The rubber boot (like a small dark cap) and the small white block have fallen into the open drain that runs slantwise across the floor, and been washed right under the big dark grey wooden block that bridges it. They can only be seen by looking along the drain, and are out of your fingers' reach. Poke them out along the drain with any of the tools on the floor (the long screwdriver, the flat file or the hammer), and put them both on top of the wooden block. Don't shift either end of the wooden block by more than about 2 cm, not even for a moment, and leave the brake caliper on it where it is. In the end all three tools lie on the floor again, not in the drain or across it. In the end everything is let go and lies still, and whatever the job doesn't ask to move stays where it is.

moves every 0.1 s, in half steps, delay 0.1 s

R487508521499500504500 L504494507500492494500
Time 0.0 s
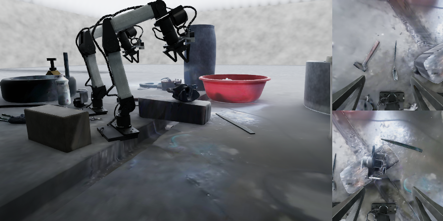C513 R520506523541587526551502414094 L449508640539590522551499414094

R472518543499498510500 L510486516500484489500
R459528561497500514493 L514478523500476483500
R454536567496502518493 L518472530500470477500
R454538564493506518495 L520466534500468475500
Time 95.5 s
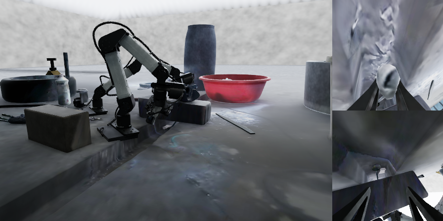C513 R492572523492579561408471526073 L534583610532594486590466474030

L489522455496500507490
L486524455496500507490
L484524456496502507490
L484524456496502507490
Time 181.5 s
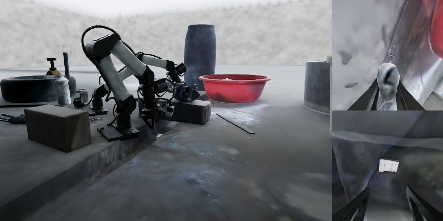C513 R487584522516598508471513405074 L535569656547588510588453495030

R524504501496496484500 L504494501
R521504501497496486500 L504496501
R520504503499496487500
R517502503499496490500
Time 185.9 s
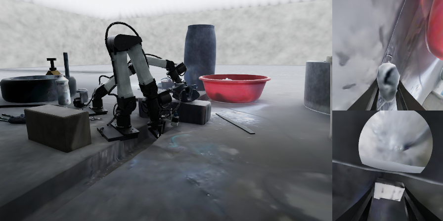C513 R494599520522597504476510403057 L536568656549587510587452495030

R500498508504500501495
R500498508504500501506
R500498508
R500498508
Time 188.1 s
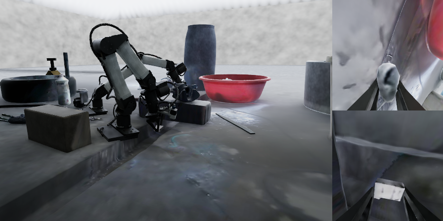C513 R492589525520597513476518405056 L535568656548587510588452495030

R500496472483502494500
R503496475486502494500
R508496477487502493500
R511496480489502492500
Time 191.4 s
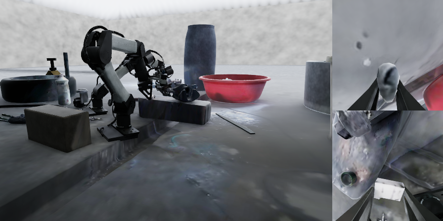C513 R481550537527594520506519402056 L503574681527596512576471559030

R507480552490482501500 L411462536493462510490
R510480547492484500500 L424464526494468509490
R512484557493480501500 L417464530493464510490
R512492562492476503500 L412464534493460507490
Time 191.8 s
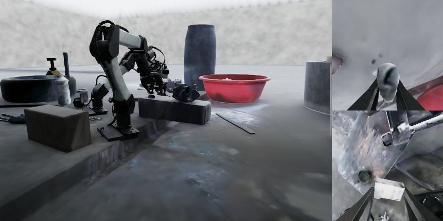C513 R483545546526595519515516402056 L492574688522597512564477573030

R509494557493478501500 L424462529496466507490
R512500565493476504500 L418464534496464507490
R512504571493472507500 L412466534494462509490
R512506565494476509500 L427464526494468509490
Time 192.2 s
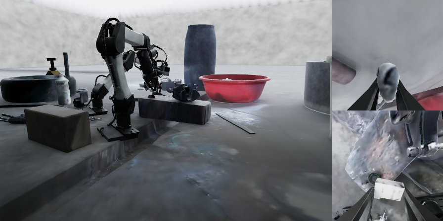C513 R485543554524595519525512404056 L483575693518598511552481583030

R516512566494474509500 L422468530494464509490
R521518569496472510500 L418474534494460509490
R521518564497476508500 L427488523492466509490
R529530562499476510500 L419500527490464510490
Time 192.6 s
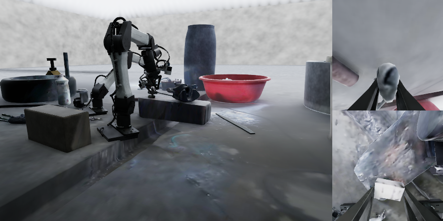C513 R487543564520596518538509408056 L474572700516598512537482591030

R538536563500476511500 L417510533490464510490
R540532559501480510500 L431516524490470510490
R531544551506484508500 L438538520490476510490
R520554540507488507500 L448554516492482511490
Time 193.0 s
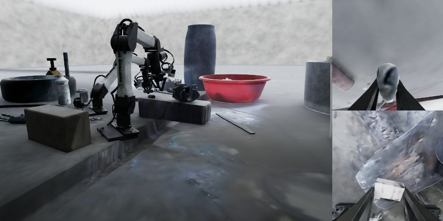C513 R492547570515598516547507412056 L466571707514598514522483596030

R514554531507494507500 L463558503492490511490
R511564520504498507500 L470558493490494510490
R506556511501500507500 L476544490493496510490
R506544508501500507500 L479534490494496509490
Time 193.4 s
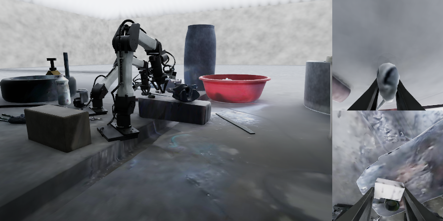C513 R493550573514597519551509414056 L462577708512599511518487597030

R506534511501500507500 L480528492494496509490
R506534508501502507500 L480526492494496509490
R504534507500502508520 L479526490494496509526
R504534507500502508520 L479526490494496509526
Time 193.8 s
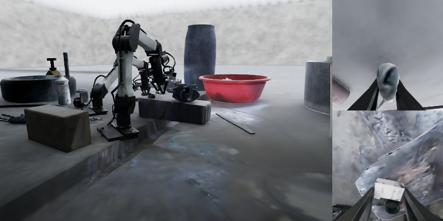C513 R494551574514597519551510415060 L462578708512599511518487598031

R503530503499502507512 L480522492494498509522
R499520501 L482516493496498507500
R499506501 L486512494496498504500
L490512496
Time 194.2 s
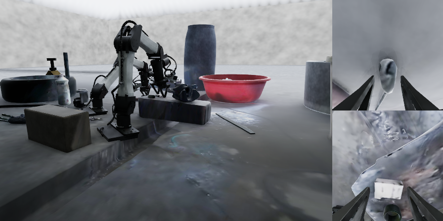C513 R494555574511598519550511414075 L461579708509599511517488598054

R500476500 L496482493
R501452499 L499456490
R497414492 L499416487500500500500
R494386483 L499378484504502499500
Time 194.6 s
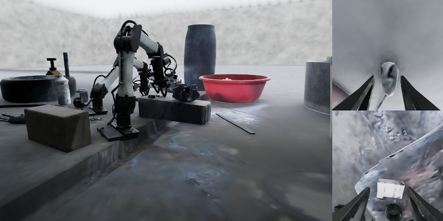C513 R495550577512597522550513415075 L460578708509599510516489598054

R480376455 L491352475508502494500
R467374425492500503500 L483334458514502491500
R466408427490500504500 L484354462513502493500
R463416421492500503500 L481366456513502493500
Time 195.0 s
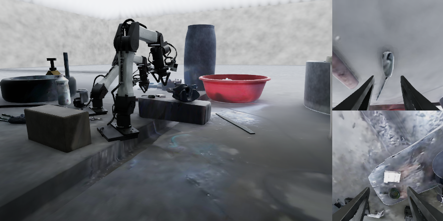C513 R494535574513597522550513414075 L458562706511598514516484597054

R462424420494500503500 L480390452508502494500
R470440434 L481428453
R476450451 L490442468
R483462466 L496454479
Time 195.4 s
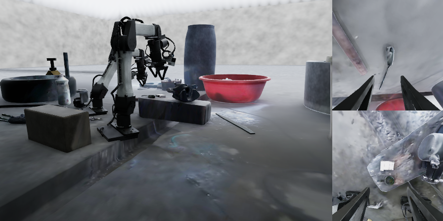C513 R491529568511597520550512414075 L456554702512598517516481597054

R486470475 L497460480
R489470477 L497458480
R490470479 L499456482
R490472482 L499460484
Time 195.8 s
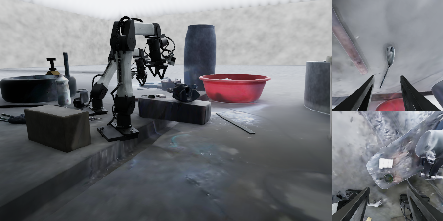C513 R490528566511598519550511414075 L456553702512598517516481597054

R493480487 L501468487
R497490492 L501486493
L503500497
L503506500
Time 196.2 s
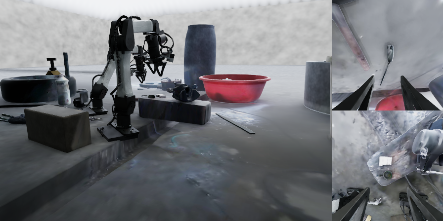C513 R489524564511597520550512414075 L455547700513597519515480597054

R503504503 L504506501
R503504503 L504506501
R503504503 L503504503
R503504503 L503504503
R503504503 L503504503
R503502503 L504504501
R503504503 L504504501
R501504501 L504504501
L503504503
L503504503
L503504503
L503504503
L501504501
L501504501
L501504501
L501504501
L500504503
hold
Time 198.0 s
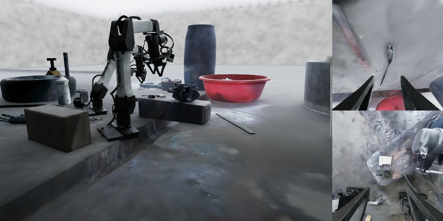C513 R489525564511597520550512414075 L455548700513598518516480597054

done
